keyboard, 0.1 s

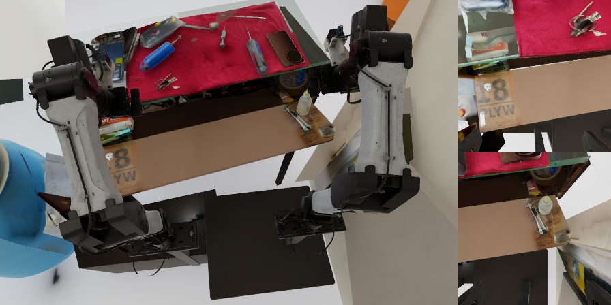R 248 535 474, -5 89 46, 99 0 12, 95. L -291 534 410, -3 88 48, 100 -1 9, 95. Camera 889, -2 88 47, 100 2 0

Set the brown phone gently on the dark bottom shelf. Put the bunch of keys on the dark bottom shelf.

R> a1 f1 w5 i1 L> d4 f2 w5 i1 e1
